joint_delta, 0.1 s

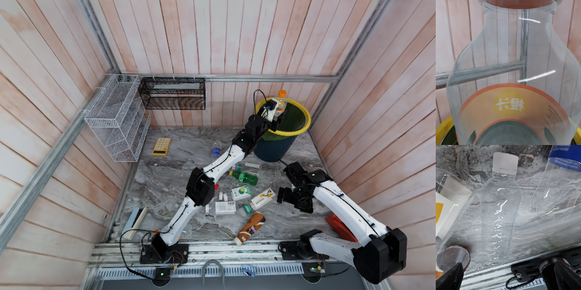R joints 19 68 53 -77 0 41, 157 -251 112, -2 0 -100, -38 -93 1, 89. L joints -45 144 142 13 1 -1, 500 -206 373, 68 -71 20, -72 -69 0, 56. Camera -110 87 895, 62 -2 -78, -3 -100 1

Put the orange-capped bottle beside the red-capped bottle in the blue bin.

R510506499507499529501 L499501499498498497535
